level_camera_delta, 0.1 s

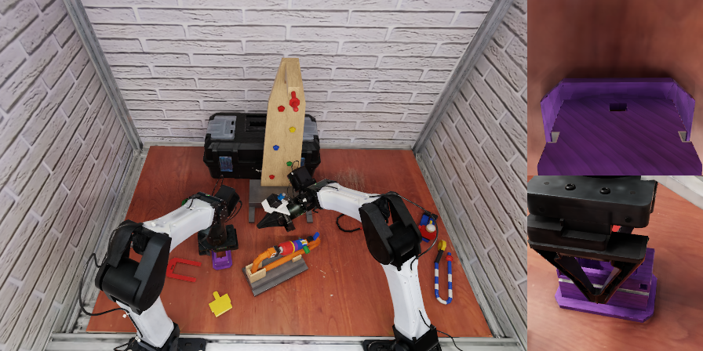R 3 794 446, -88 34 -34, -37 -3 93, 0. L -124 846 388, 0 100 1, 98 0 19, 65. Camera 887, 1 78 63, 100 -1 0

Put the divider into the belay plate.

R500500500500500500500 L497462487496494498468
